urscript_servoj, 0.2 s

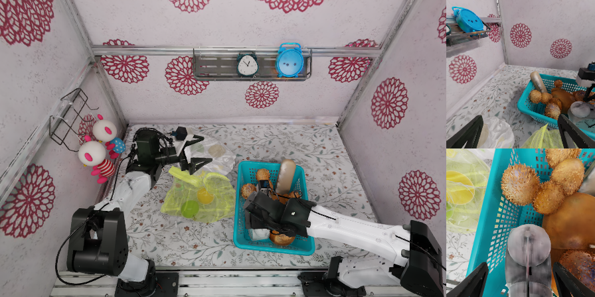R joints 61 77 56 -46 17 54, 189 -64 135, 46 17 -87, 11 -99 -14, 77. L joints -5 86 55 15 66 16, 363 120 281, 31 -94 -11, -95 -31 -6, 91. Camera -127 61 885, 63 -1 -78, -1 -100 0
servoj([1.0700, 1.3462, 0.9801, -0.8077, 0.3050, 0.9501]) # right
rq_move(41) # right
servoj([-0.0915, 1.5052, 0.9636, 0.2623, 1.1486, 0.2804]) # left
rq_move(3) # left

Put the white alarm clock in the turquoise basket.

servoj([1.0078, 1.1503, 1.0527, -0.9110, 0.2580, 0.9009]) # right
rq_move(19) # right
rq_move(1) # left
